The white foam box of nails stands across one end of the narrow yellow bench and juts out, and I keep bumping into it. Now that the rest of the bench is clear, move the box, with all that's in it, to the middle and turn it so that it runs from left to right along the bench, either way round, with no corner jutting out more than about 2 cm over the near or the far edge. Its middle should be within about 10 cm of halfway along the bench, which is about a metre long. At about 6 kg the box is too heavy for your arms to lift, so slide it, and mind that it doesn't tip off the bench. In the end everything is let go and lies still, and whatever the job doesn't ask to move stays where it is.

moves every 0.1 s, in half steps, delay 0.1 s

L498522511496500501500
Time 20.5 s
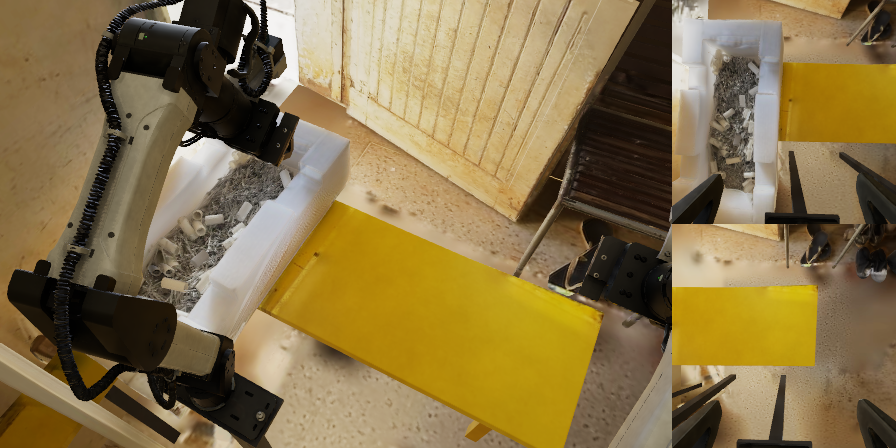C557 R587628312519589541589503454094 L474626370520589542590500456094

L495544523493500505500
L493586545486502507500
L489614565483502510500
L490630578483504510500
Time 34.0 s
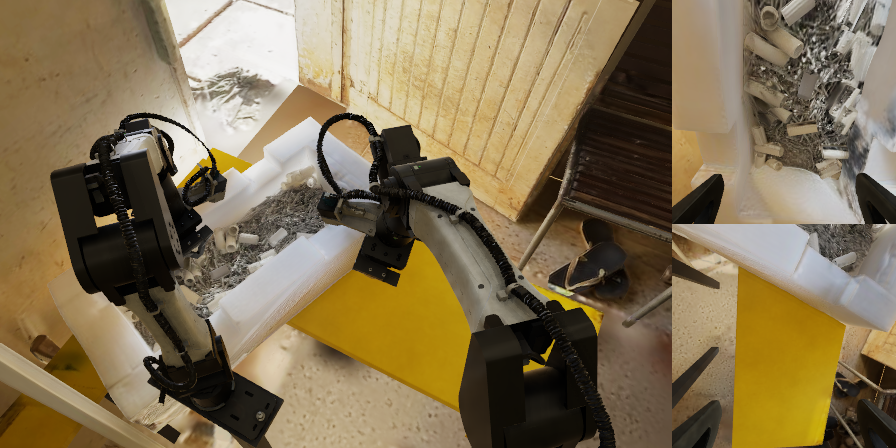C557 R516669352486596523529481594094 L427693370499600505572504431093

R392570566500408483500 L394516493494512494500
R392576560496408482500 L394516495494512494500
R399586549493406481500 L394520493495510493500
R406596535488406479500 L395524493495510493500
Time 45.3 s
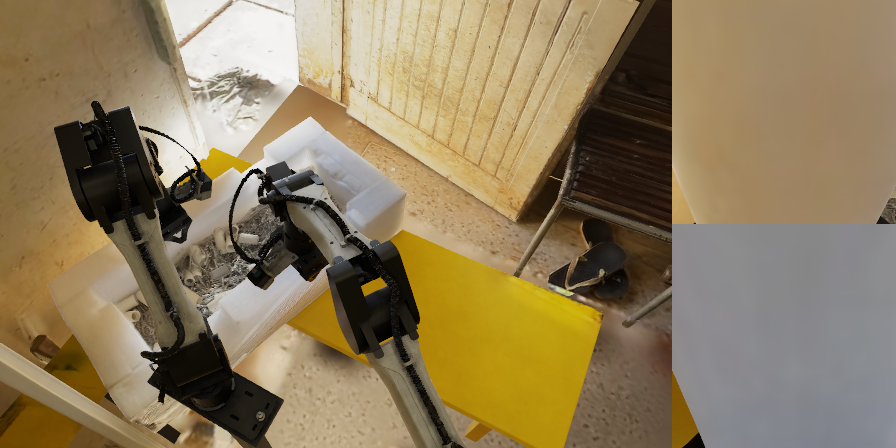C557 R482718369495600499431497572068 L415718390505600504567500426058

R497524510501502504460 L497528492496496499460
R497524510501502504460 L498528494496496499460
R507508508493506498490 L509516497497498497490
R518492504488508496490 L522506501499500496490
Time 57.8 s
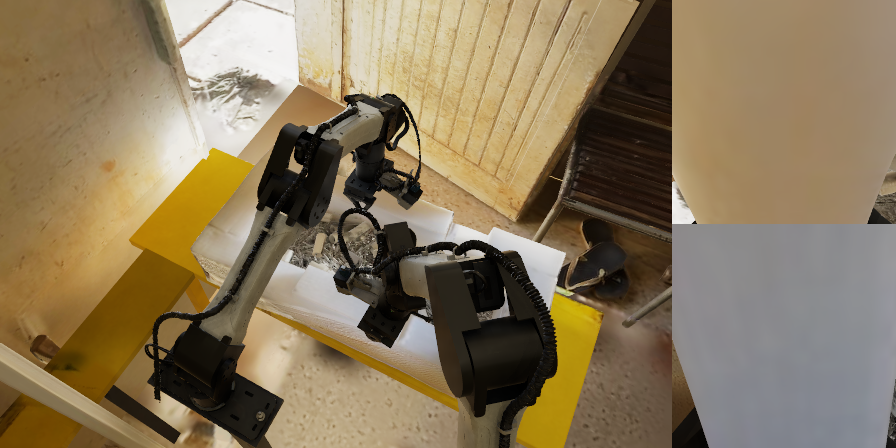C557 R521717340484598508550501586070 L519718409504600495451497413059

R468498494500498506524 L538478495502512489536
R483498495503498501522 L518486496501504496531
R511514502507488489500 L455510505496484514500
R512508498504482486500 L426496518496476518500
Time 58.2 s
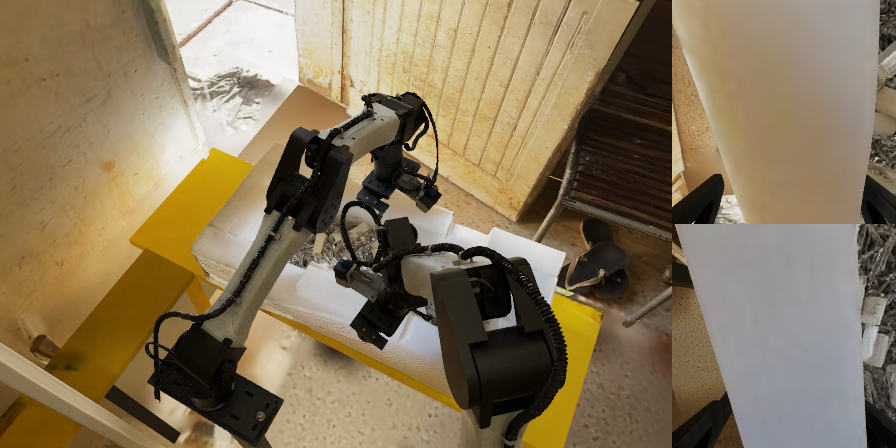C557 R519712340479597510557504582093 L530714406512599495441503419093

R509490495503480484500 L423472521496476518500
R503452497504478486500 L427436515500478517500
R498420501508478487500 L431406508501480515500
R503408490508478487500 L417390483498480518500
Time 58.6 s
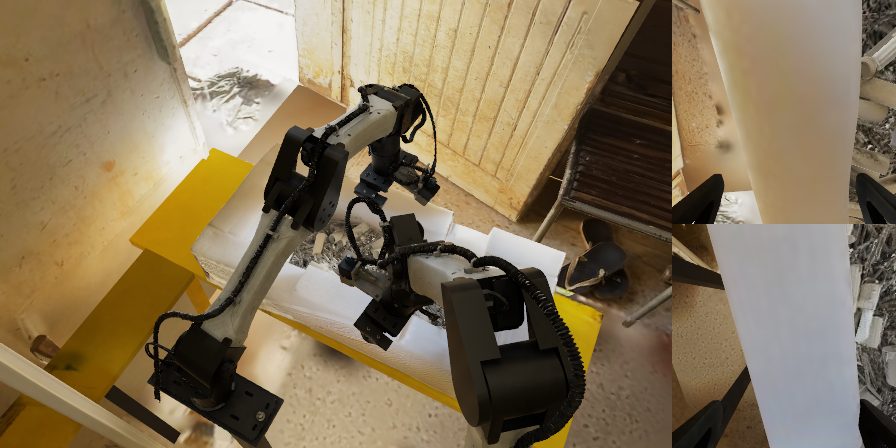C557 R521706337480598508558505581093 L528708407512599495442502418093

R508408474506478487500 L407382465496480518500
R516432439502478487500 L383404429494480519500
R524452417501478485500 L363438396491480522500
R518486438499476485500 L381484423493480522500
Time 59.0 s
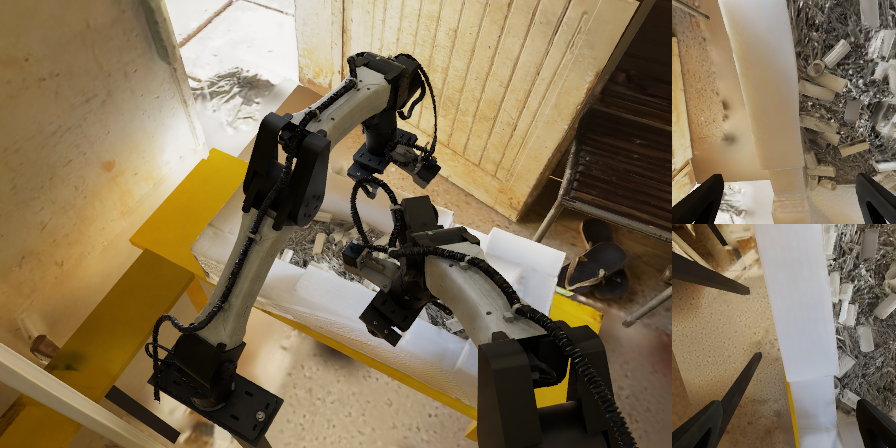C557 R523686331479597512559502581093 L522687398512599495442503418093

R512518462497476484500 L422508483501480515500
R503538497497476484500 L450530526505482513500
R500544506498476484500 L451546528501480515500
R500542511501476485500 L449546523500480517500
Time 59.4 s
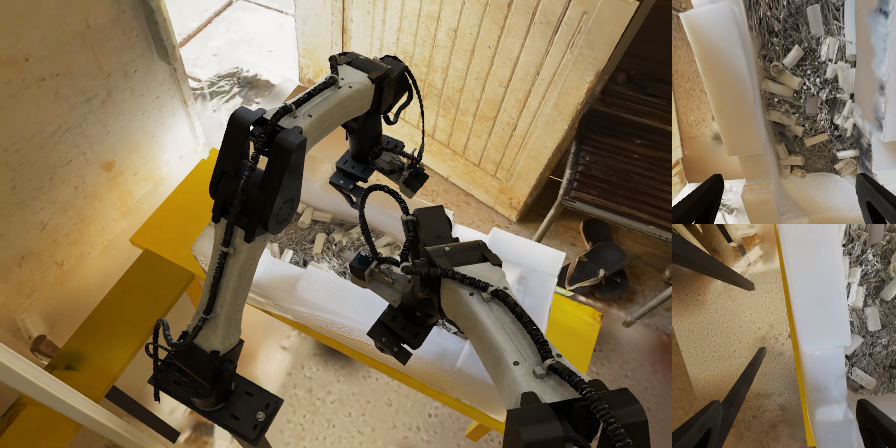C557 R524681324479597511559503581093 L517680389511599494442502418093

R498542513501476485500 L448546521498480518500
R501538515502476487500 L453540517498484518500
R499530515502478489500 L469530513498490513500
R497516516506482494500 L484526503497496510500
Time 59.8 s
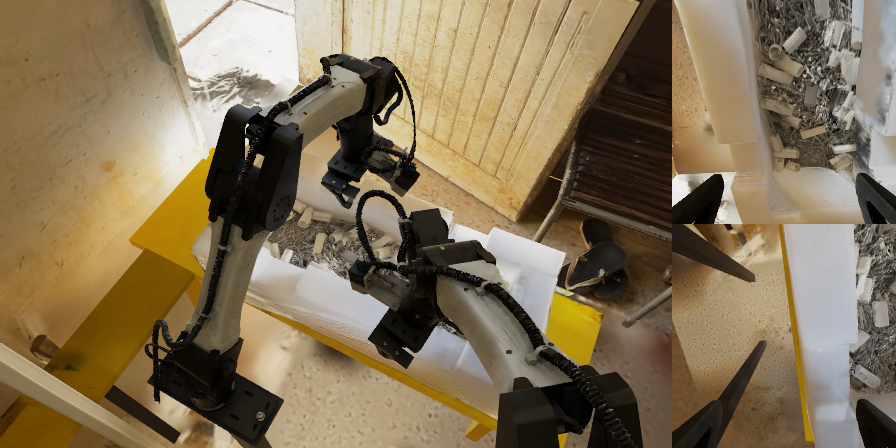C557 R525685323483598507556504582093 L512683392508600495448500415093

R496506514508488497500 L493520498498498505500
R497502510504494499500 L497510497
R497502503
hold
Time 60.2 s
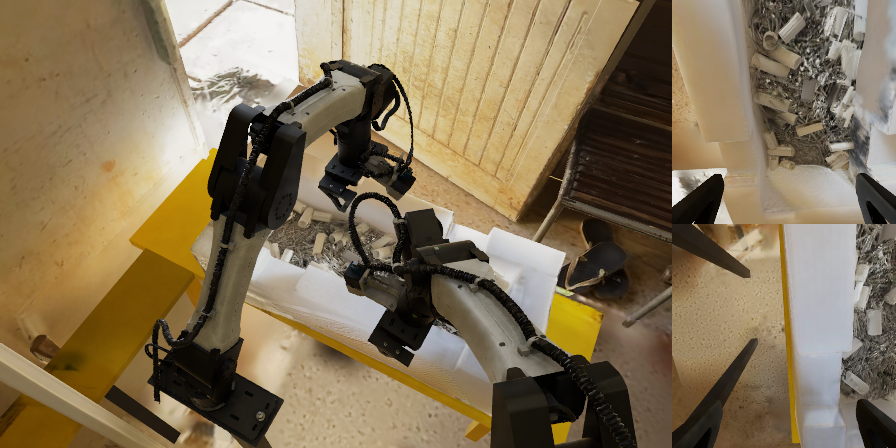C557 R525686325485598509551500586093 L510686392504600494450497414093

L502496499
L502496499
L502496499
L502496499
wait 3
R499496503
R499496503
R499496504
R499496504
R499496504
R499496504
R499496504
hold
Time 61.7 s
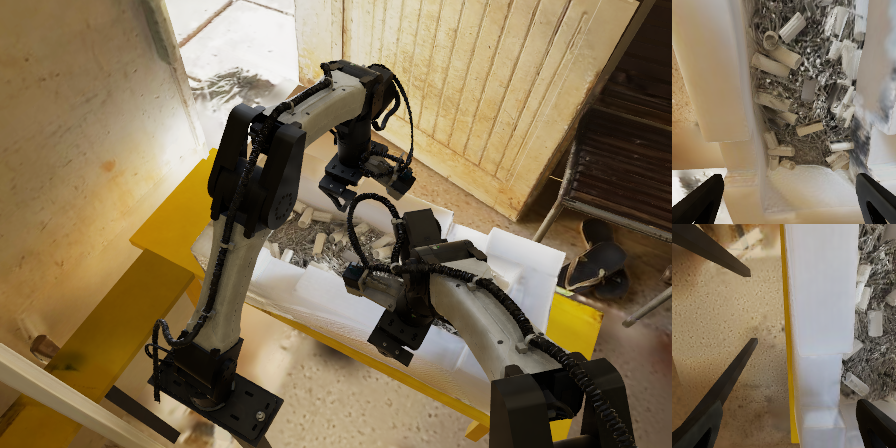C557 R525687325485598509551500586093 L510686392504600495450497414093

hold
hold
hold
hold
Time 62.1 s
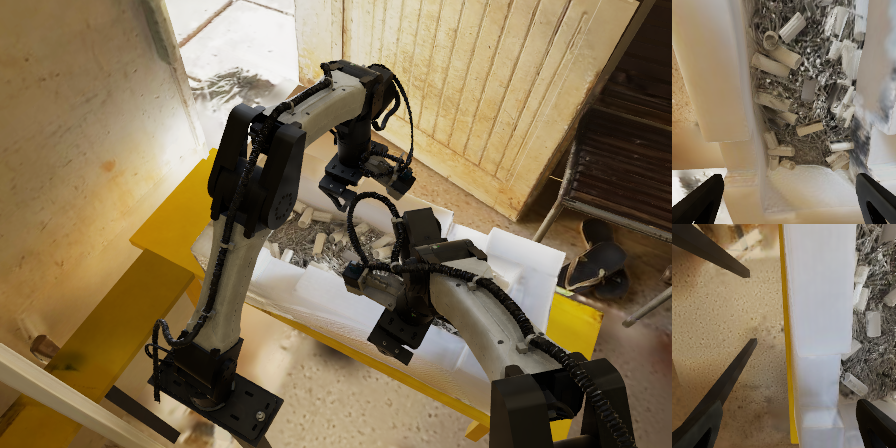C557 R525686325485598509551499586093 L510686392504600495450497414093

hold
hold
hold
hold
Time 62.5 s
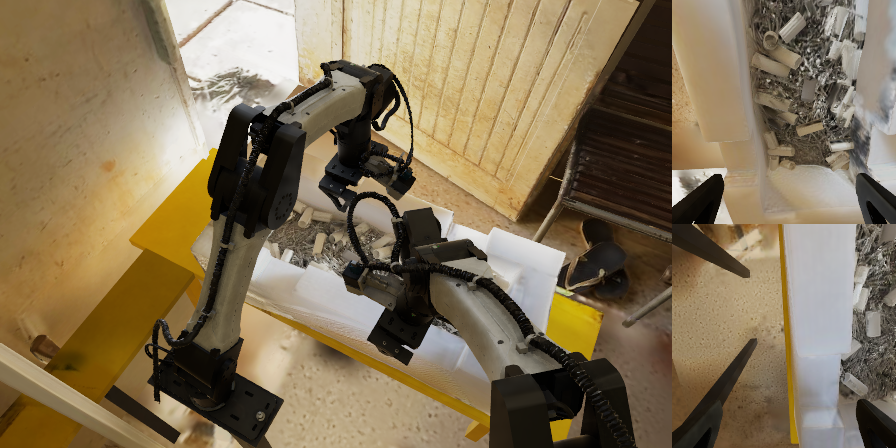C557 R525686325485598509551499586093 L510686392504600495450497414093

done
